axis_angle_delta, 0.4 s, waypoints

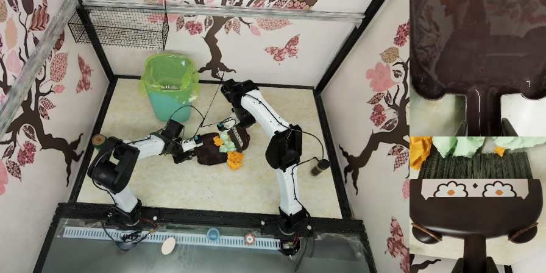R 390 -141 143, 13 -31 -94, 92 39 0, 22. L 283 107 25, 19 -47 -86, -93 -37 -1, 29. Camera -177 28 983, 51 1 -86, 5 -100 2

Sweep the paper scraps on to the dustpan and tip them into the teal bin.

right position: -3.3 5.2 -0.8; rotation: 0.80 0.60 -0.07 11.6; gripper: 0.0
left position: 0.2 0.0 -0.2; rotation: 0.52 -0.77 0.37 1.0; gripper: 0.0
